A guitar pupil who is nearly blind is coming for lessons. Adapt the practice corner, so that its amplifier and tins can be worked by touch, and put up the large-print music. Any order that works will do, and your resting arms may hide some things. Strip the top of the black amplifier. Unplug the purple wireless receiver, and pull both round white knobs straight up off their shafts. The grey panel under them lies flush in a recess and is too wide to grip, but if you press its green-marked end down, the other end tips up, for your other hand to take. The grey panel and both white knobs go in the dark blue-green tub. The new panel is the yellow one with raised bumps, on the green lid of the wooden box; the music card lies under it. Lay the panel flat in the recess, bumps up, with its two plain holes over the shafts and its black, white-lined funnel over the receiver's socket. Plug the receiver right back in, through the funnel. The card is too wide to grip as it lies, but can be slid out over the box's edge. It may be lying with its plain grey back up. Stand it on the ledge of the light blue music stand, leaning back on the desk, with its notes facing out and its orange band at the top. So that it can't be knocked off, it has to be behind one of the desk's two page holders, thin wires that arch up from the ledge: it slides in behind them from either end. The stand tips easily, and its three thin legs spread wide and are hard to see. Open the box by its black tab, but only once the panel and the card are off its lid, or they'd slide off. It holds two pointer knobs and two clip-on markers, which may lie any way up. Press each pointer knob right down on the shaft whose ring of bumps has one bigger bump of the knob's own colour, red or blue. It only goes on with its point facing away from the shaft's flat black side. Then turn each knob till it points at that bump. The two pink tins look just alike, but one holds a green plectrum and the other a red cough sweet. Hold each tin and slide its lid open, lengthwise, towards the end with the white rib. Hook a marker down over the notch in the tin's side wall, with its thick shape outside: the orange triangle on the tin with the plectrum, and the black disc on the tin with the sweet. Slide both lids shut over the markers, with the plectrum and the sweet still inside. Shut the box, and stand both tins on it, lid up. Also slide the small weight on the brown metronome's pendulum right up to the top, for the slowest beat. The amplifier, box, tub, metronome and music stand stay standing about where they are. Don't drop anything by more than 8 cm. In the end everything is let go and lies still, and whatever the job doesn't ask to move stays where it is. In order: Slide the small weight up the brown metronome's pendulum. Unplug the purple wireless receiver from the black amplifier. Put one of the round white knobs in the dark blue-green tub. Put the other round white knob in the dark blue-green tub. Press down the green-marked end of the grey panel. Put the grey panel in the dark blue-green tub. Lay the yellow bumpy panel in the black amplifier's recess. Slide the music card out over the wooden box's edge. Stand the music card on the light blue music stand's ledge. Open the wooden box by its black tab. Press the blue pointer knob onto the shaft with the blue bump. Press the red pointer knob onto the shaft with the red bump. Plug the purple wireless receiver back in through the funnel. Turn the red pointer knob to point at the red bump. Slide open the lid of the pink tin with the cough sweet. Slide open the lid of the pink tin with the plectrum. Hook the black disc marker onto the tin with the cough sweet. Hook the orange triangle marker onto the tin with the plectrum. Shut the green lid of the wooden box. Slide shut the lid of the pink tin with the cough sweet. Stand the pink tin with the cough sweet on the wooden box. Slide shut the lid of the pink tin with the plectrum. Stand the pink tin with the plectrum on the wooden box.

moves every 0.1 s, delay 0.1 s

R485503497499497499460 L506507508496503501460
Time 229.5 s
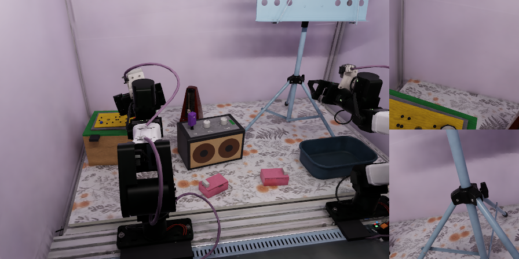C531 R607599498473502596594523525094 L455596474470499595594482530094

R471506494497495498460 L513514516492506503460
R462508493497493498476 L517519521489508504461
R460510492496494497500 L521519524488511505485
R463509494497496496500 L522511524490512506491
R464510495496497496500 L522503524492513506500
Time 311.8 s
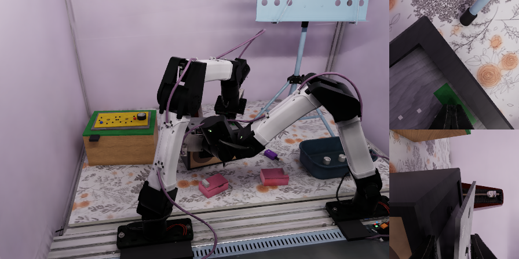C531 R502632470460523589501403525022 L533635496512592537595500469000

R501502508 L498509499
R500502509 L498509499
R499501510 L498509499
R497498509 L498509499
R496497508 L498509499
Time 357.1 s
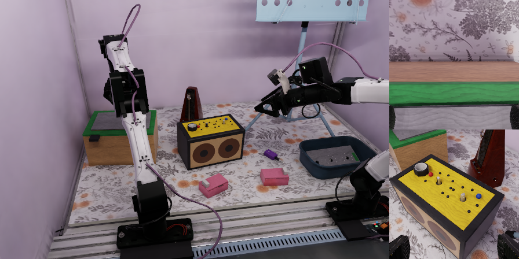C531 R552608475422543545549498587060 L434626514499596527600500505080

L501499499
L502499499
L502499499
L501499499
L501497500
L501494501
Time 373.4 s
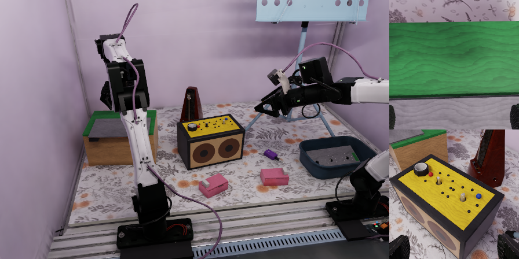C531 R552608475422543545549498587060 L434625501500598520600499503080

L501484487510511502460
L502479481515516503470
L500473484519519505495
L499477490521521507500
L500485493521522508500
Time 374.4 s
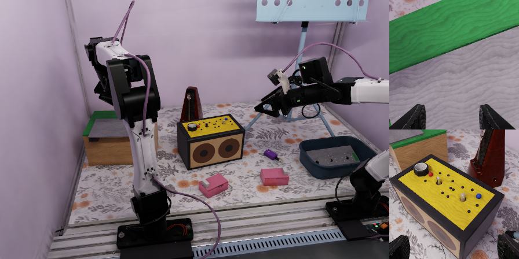C531 R552608475422543545549498587060 L436614485502587549594515471037

L500499496520521516500
L499501496519520517500
L499503496519520517500
L499505496518519519500
L499506496518519519500
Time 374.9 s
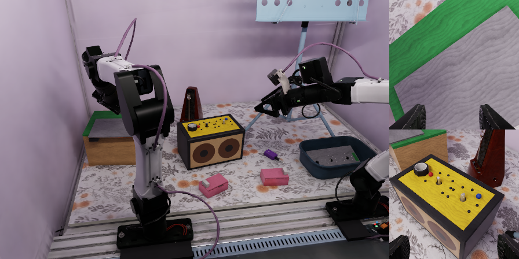C531 R552608475422543545549498587060 L436614478500576565582537457037

L499507496517518521500
L499508496517518521500
L499510495517517522500
L500511495516517523500
L500512494516516523500
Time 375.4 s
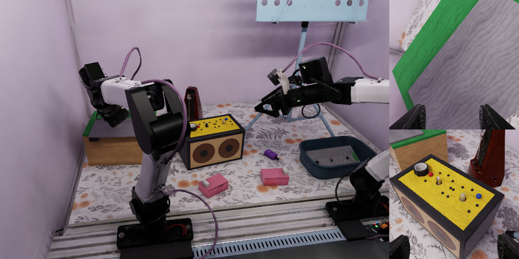C531 R552608475422543545549498587060 L436617472497564577563561452037

L500512494515516524500
L500514494515516525500
L500516493514515525500
L501517494513514525500
L501515495512513523500
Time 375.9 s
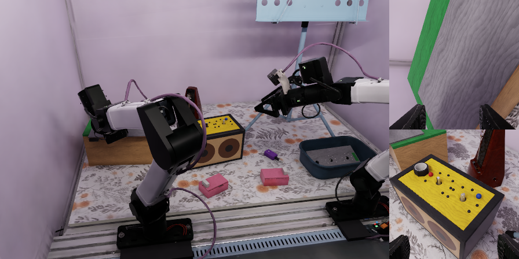C531 R552608475422543545549498587060 L437624466494551586537581454037

L501512497511511520500
L501510498510510517500
L502509498508508514500
L502509498507507512500
L503509498506506511500
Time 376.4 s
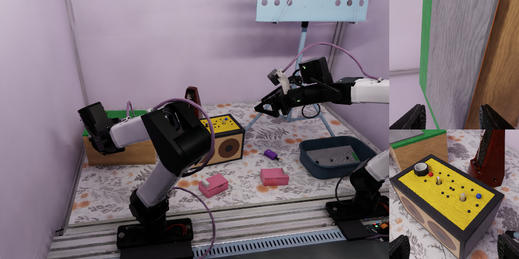C531 R552608475422543545549498587060 L436628464494542591516590460037

L503511498505505510500
L503512497505505510500
L503509498504504507500
L502507499503503505500
L503505500502503503500
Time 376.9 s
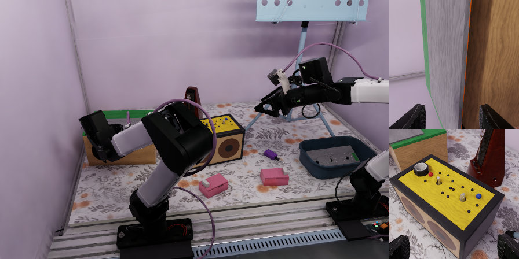C531 R552608475422543545549498587060 L436630462493537593505593464037

L503506500
L503508499
L503508499
L502508499
L501506500
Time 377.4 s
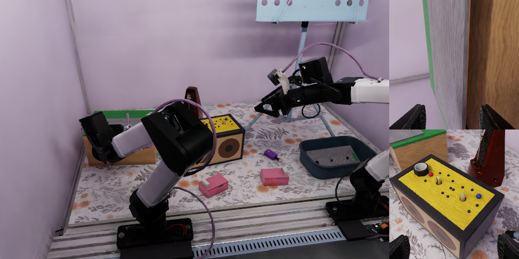C531 R552608475422543545549498587060 L437630462494535594501594465037

L500503500
hold
hold
hold
L506500498
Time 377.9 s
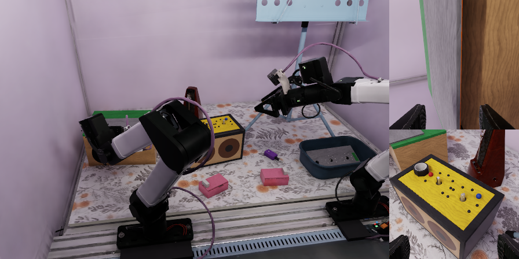C531 R552608475422543545549498587060 L437631462495535594502594465037

L510499496500501499500
L513498495
L512499496
L513503496498501497500
L514505496497502496500
L513506496496501495500
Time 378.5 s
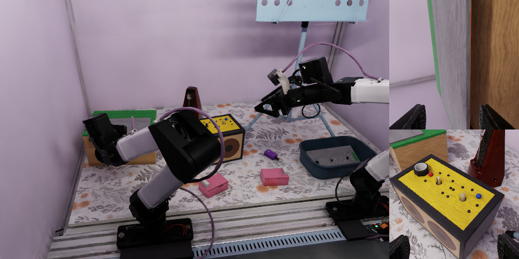C531 R552608475422543545549498587060 L440629461494532595498595468037

L513505496496501495500
L511506497496501495500
L507507498496500496500
L504508498497500496500
L504508499497500496500
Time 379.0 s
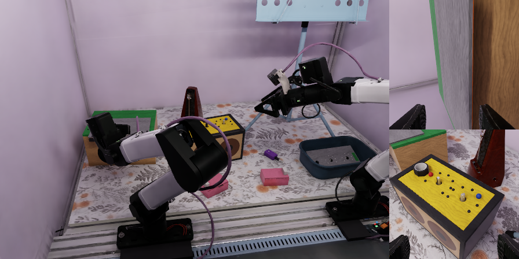C531 R552608475422543545549498587060 L442628460496532595497595468037

L503507499497500496500
L503506499497500496500
L503505499497500497500
L502504500498500498500
hold
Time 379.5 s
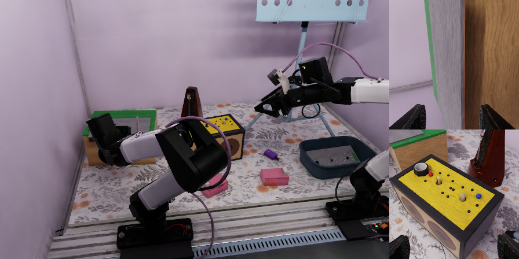C531 R552608475422543545549498587060 L443629460497534594500594466037

hold
L498499500
L498498500
L498498500
L498498501
L498498501
L498497501
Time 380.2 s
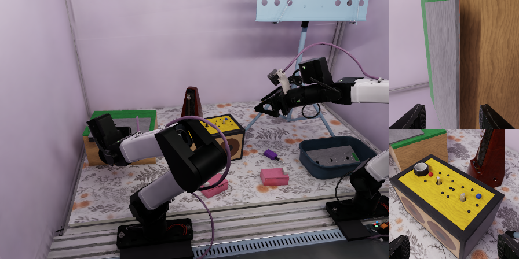C531 R552608475422543545549498587060 L444630460498535594501594465037

L499497501
L499497501
L499497501
L499497501
L499497501
L499497501
L499497501
L499497501
L499497501
L499501509
L499504517501499500500
L498505515
L495504515501497501500
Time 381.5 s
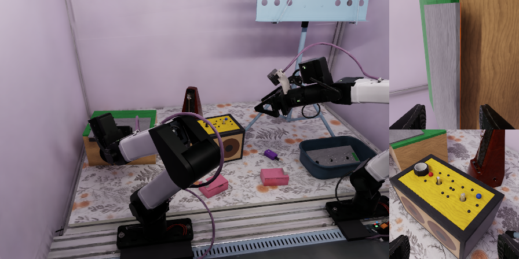C531 R552608475422543545549498587060 L444632463499536593501593464037

L493501514502496502500
L495501515503497503500
L496500511503497502500
L495501509502497502500
L495500507502497502500
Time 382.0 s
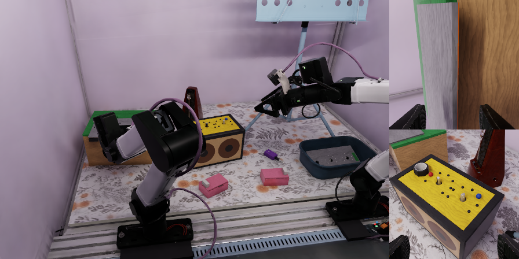C531 R552608475422543545549498587060 L444634468498537593502593463037

L497500508502498502500
L497502508
L497502508
L497500508502498501500
L497498505502498502500
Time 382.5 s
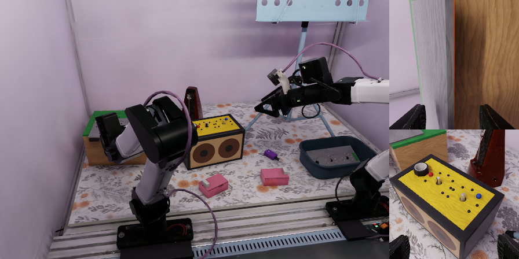C531 R552608475422543545549498587060 L443636471497537593503593463037

L497496503502498502500
L497495501502498502500
L498496501
L499496501
L499496501
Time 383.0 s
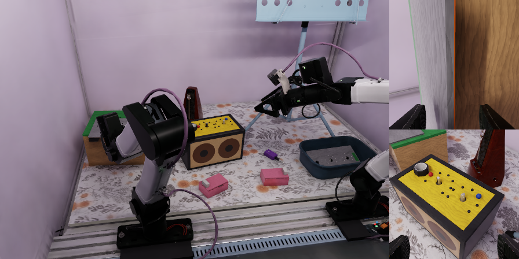C531 R552608475422543545549498587060 L443636472496536593503593464037

L499497500
L499497500
L500498500
hold
hold
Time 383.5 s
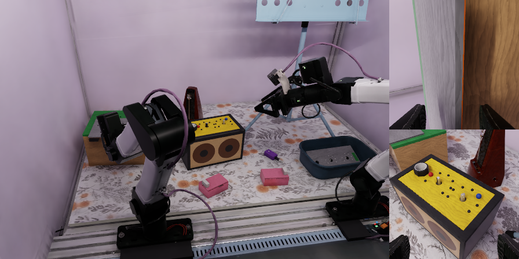C531 R552608475422543545549498587060 L442635472494535593502594465037

hold
L501502499
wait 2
L501502499
L501502499
hold
L501502499
L501502499
L501502499
L501502499
L501502499
L501502499
L501502499
L501497499502501500464
L501491499505501500464
L500486500508501500480
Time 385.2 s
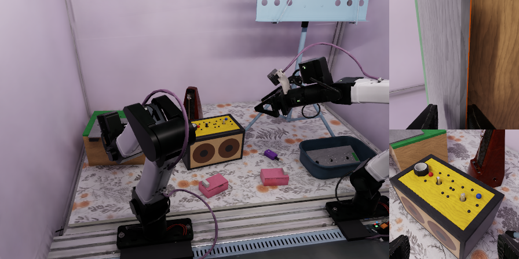C531 R552608475422543545549498587060 L442633472494532594500595468013

L502493498505501498494
L503498496500501496500
L502488496500501497500
L502478497
L500468499
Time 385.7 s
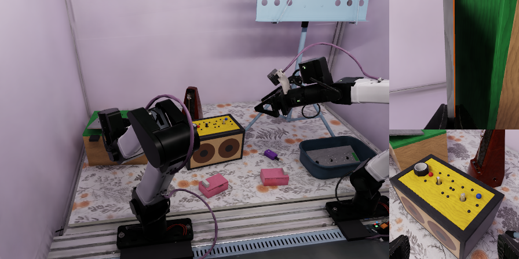C531 R552608475422543545549498587060 L443627472494525597500597475004

L498471502
L497478502
L498491501
L498495501
L497491502
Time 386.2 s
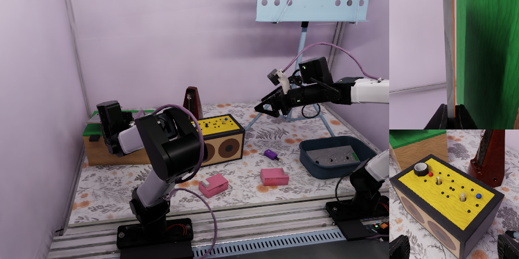C531 R552608475422543545549498587060 L444622472495526596501597474004

L497489503
L497489503
L498492502
L499497501
hold
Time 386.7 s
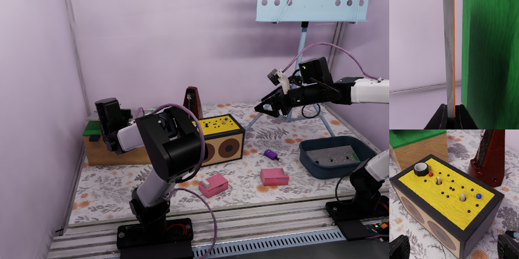C531 R552608475422543545549498587060 L443620472495525597500597475004

hold
hold
hold
hold
R508492490504498497474 L514493499498503495497
R516485481509497493474 L528488498496507491497
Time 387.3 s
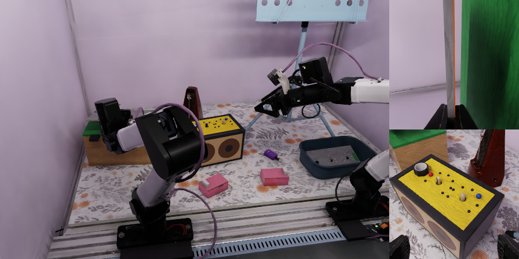C531 R552608475422543545549498587055 L443620472496525597501597475004

R521479475512496491484 L537484497495509489497
R521475472514495489500 L545485496494512487497
R519475474515494487500 L547492494490512484497
R517481478513495486500 L545498493488511483497
R515484480513495485500 L546497493487511483497
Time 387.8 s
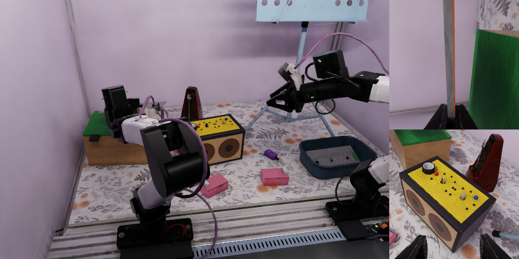C531 R558599467422542547544481588035 L455611472510527596508596472004

R513484482514495485500 L546495492487511484497
R511484483514495485500 L545495492487510485497
R509482486515495486500 L545494492486510486497
R507481488515496486500 L545494491485509486497
R506481490515496486500 L543494492485508487497
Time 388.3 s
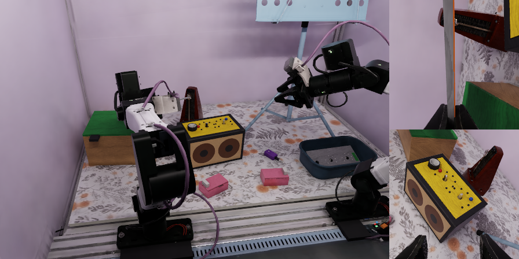C531 R561591459424544548533462586035 L473604471530534589518590459004

R503480492515496486500 L541493492484507488497
R501480494516497487500 L540495493483506489497
R498482497515497486500 L539496493482506490497
R494484499515497486500 L540497493481506491497
R492482502515497486500 L539496493481506492497
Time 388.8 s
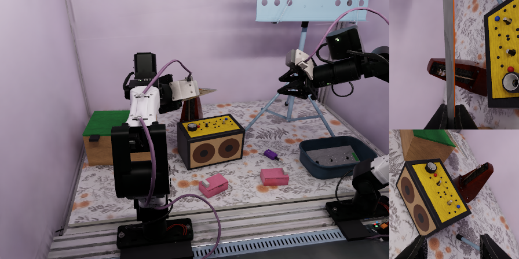C531 R560582455426544551521443580035 L491597469548540578523580445004

R491481503516497487500 L540494493482506493497
R495486503512498490500 L526499495486503496497
R500492502508499493500 L526499494486502497497
R503498502505500495500 L528498494485503497497
R505496500503501497500 L534492494485504497497
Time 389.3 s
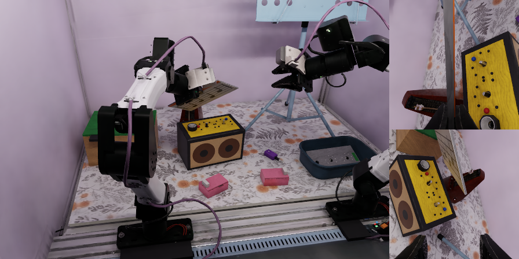C531 R555578456429546553510432572035 L505593469559548565523567429004

R504495500 L530494494487504498497
R503495499 L523499494488502499497
R502496499 L518501494488501500497
L518500495489502500497
L517500496491502501497
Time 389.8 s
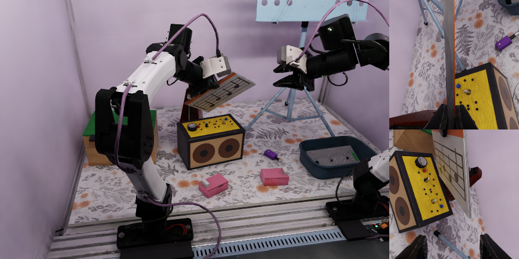C531 R556577456430546555509430571035 L517588468566553553520556420004

L513502496492501501497
L511503495493501501497
L508503496495501501497
L508502496495501502497
L508502496496501502497
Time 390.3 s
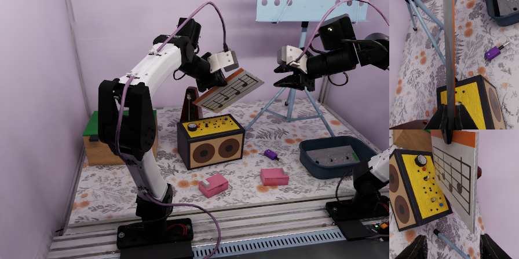C531 R557578456431546555509430570035 L522586467568555547518550415004

L509501496496501502497
L506503497496501502497
L503505498497500502497
L501506498
L500506497
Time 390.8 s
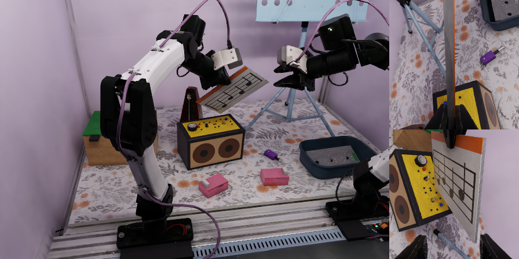C531 R557577456431546555509430570035 L524585467569557545517548414004

L500506497
L500505497
L500505498
L500504499
L500503499
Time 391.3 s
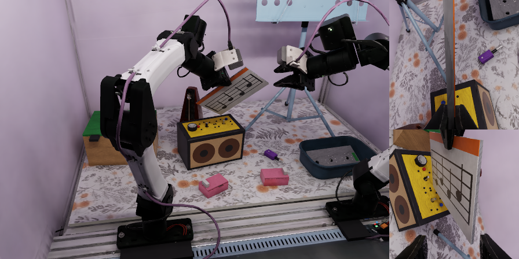C531 R557577456431546555509430570035 L525585467569558544516547413004

L500503500
L500502500
L500502500
L500502500
L500502500
L500502500
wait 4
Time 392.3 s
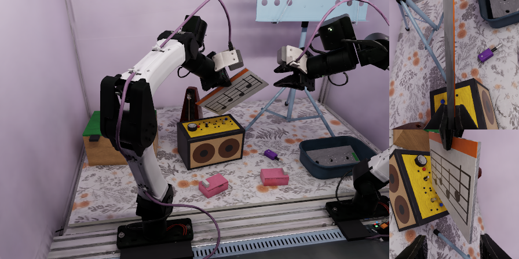C531 R557577456431546555509430570035 L525586467568558544516547413004

hold
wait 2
R495500509494495498500
R490501517489490495500
R487502524484486493500
R484511522480482490500
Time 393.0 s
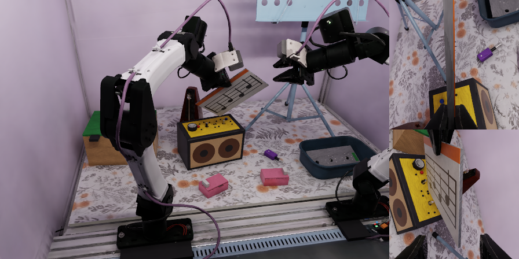C531 R556574461430548553508432573035 L525586467568559544516546413004

R482519512478479489500
R484520505479480490500
R491514495484484494500
R494514491489488496500
R496516490492492498500
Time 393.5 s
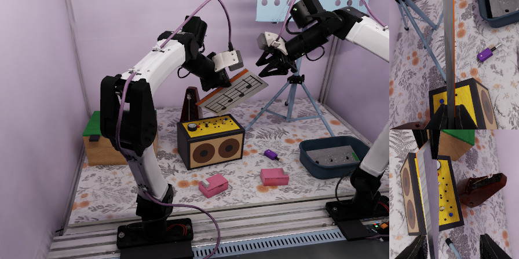C531 R547578471429564530489447584035 L525586467568559544516546413004

R496515494494495498500
R497513496495497499500
R496515499495498498500
R495515499496499499500
R494516500496499499500
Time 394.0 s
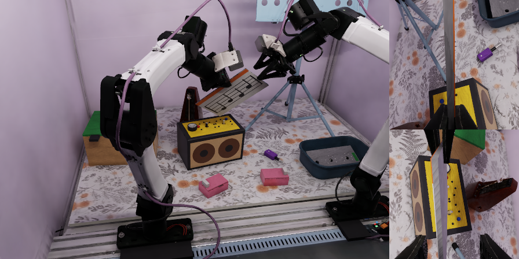C531 R546579470429565526485450585035 L525586467568559544516546413004

R493517500496499499500
R492518500496499499500
R493516499496499499500
R495515498496499498465
R498512498496499498465
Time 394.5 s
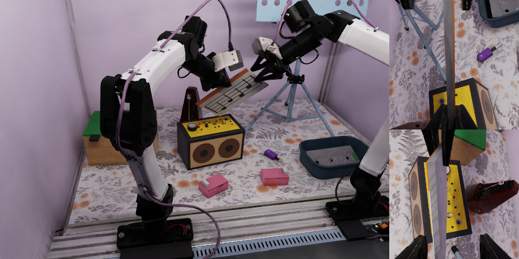C531 R544581470428565525484450585026 L525586467568559544517547413004

R499511498496500499482
R499509502497501500500 L501502496
R499509502497501499500 L501502496
R499509502 L501501496
R499507502 L502500497
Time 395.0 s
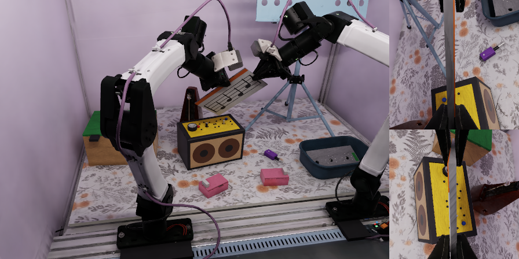C531 R544583469429566523483452586004 L524586467567558545517547413004

R499506502 L502499497
R500505503 L502498498
R500504503 L503498498
R500504503 L503498498
R501504503 L503497498
R500504503 L503497498
R501504503 L503497498
R500503503 L503497499
R501503503 L503497499
R501503503500501499514 L503497499
R501503503500501499513 L503497499
R500503503500501499511 L502497499
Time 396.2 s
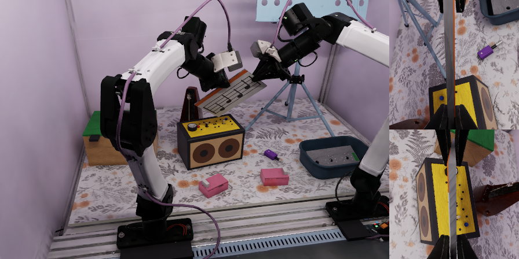C531 R543584469429566522483453587010 L524587466568559544517546413004

R502499499 L498498502
R503494498 L497498503
R503493497 L496499503
R501495498 L497498503
R500496498 L497499502
R500496498 L498499502
R500496499 L498499501
R501496499 L498499501
R501496499 L498499501
R501496498
R501496498
R501497498
R501497498
R501497498
R501498498
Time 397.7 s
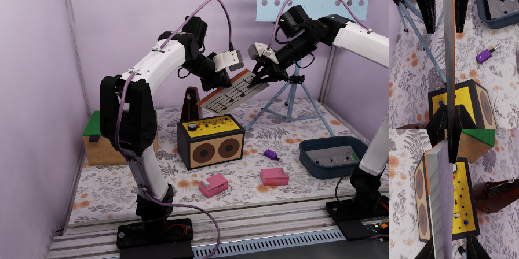C531 R543585470430567523483453587016 L525586466569558543516546413004

hold
hold
hold
R499501499500500500484
R499501499500500500484
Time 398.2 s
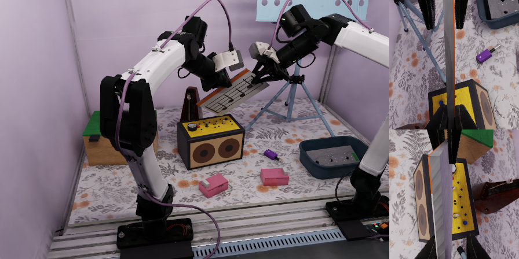C531 R543585470429567523483453587011 L525586466569558544516547413004

R499500501500500500494 L501501498
L501502498
L500502498
L499502499
L499502499
L500502499
L499502499
L499502499
L499502499
L500502499
L500502499
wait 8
L500501500500500500527
L500501500500500500527
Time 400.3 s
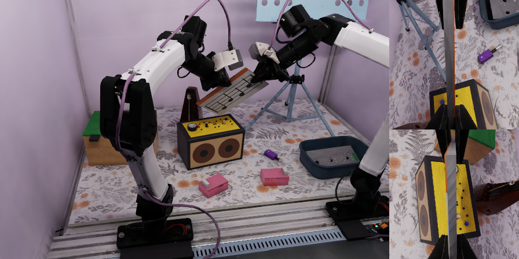C531 R543585470429567522483453587004 L525586467568558544517546413006

L500500500500500500522
R501497499 L500498503
R501496498 L500497503
R501496498 L501496504
R501497498 L500497503
R501497499 L501497503
R501497499 L501497503
R500497498 L501497502
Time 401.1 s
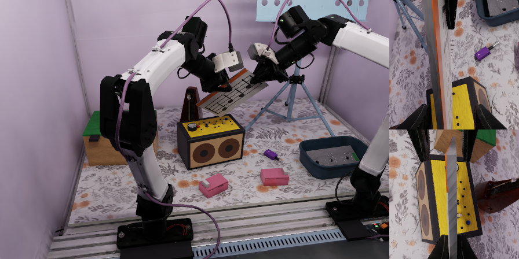C531 R543586470430568522484455588004 L525587466568559543516546413029

R500497498 L491489495
R500497498 L480482487
R501497499 L480481486
L479479481498498495505
L482484477494497492505
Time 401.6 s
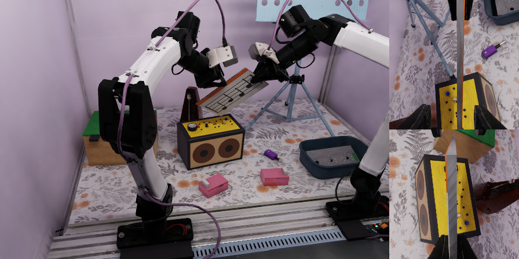C531 R543585470429567523483453587004 L520582465567557547519548415030

R501500500495504506497 L485492480489493487500
R503500499490507511497 L490498484486489483500
R504501498485510516497 L496504487483488480500
R505503498481511518497 L498508492482487478500
R501504499478511519497 L497504497483486477500
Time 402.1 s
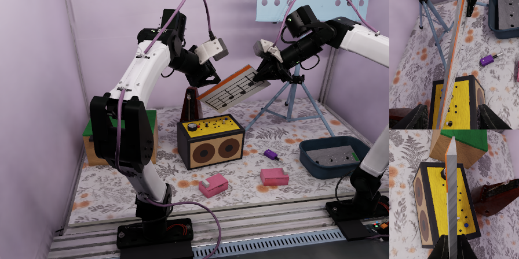C531 R545583469425561524493456589004 L514578459570550552535539415034

R499504499477511520497 L497502499484486476500
R499504499476510520497 L498500498485487475500
R500504499476509521497 L498500498485487475500
R501502499475508521497 L497499499485488474500
R501501499475507521497 L497499500484488474500
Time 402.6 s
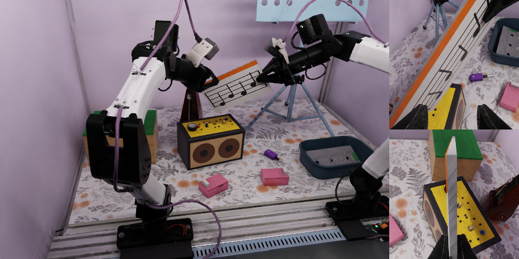C531 R547584469415548523513477596004 L512579457572539557557513419034

R500501499474505521497 L496499500484489474500
R501501498474504521497 L497500499484490474500
R502502498474502520497 L496500499484491473500
R502502498473501520497 L496500499484492473500
R502501498473500520497 L496499499484493473500
